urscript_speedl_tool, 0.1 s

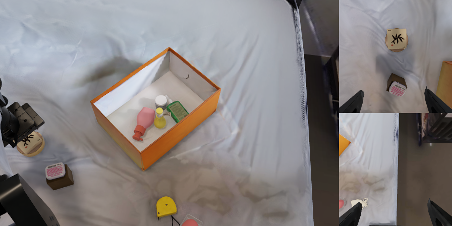R 370 492 229, 8 88 48, 99 -1 -15, 92. L -347 646 325, -13 97 20, 70 -6 71, 84. Camera 815, 0 85 52, 100 0 0

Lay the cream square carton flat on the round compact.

speedl(in_tool([0.000, 0.000, 0.000, 0.00, 0.00, 0.00]), a=5) # right
rq_move(0) # right
speedl(in_tool([0.000, 0.000, 0.000, 0.00, 0.00, 0.00]), a=5) # left
rq_move(18) # left
